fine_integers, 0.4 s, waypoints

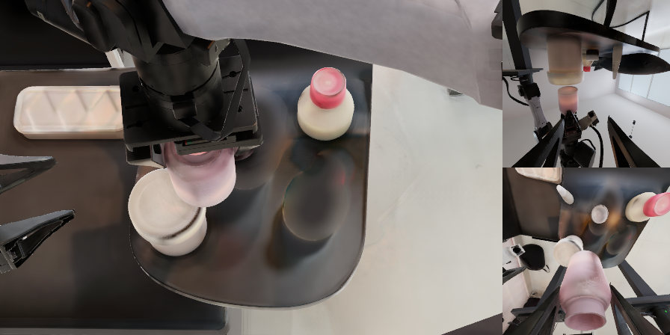R 262 -6 797, 1 1 -100, -17 -99 -1, 62. L 303 141 730, 13 -98 -18, 99 13 -2, 58. Camera -5 9 1328, 40 -9 -91, -32 -95 -5
26230,-646,79721,-31228,2685,-137,6203,30275,14058,73002,12238,14159,-10426,5771

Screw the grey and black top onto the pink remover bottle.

27784,7507,78462,-31472,1323,153,5914,30290,14078,73008,12302,14154,-10406,5910
